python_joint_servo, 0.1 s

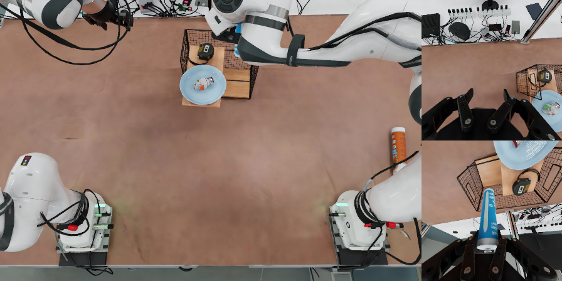R joints 8 27 49 -86 -64 110 -92, 607 -83 382, 63 -19 -75, 27 96 -2, 48. L joints 85 17 -110 -119 29 129 -33, 584 352 355, 34 -3 -94, -8 -100 0, 80. Camera -89 22 1038, 35 1 -94, -1 -100 -1
right.servo_j([0.148, 0.468, 0.852, -1.506, -1.112, 1.912, -1.598])
right.gripper.move(0.048)
left.servo_j([1.486, 0.303, -1.918, -2.079, 0.512, 2.252, -0.578])
left.gripper.move(0.080)

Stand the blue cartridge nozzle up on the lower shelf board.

right.servo_j([0.169, 0.504, 0.816, -1.545, -1.153, 1.966, -1.544])
right.gripper.move(0.008)
